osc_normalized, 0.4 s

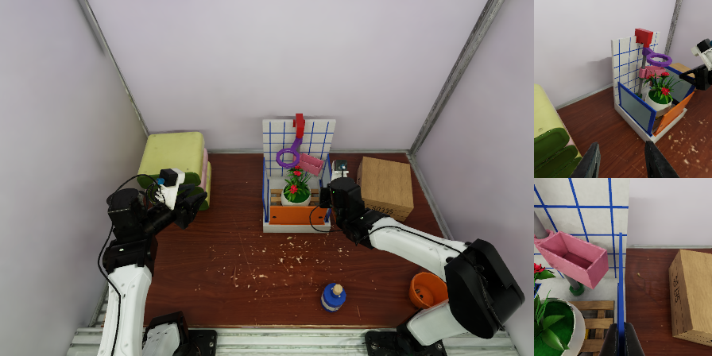R 416 -138 193, 90 0 -44, 0 -100 0, 4. L 302 249 310, 79 -58 -21, -59 -81 1, 40. Camera -117 54 883, 63 2 -78, 1 -100 -1

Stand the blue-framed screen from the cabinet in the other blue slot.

[-0.031, -0.001, -0.047, -0.015, 0.026, 0.002, 1.00, 0.000, 0.000, 0.000, 0.000, 0.000, 0.000, 0.08]
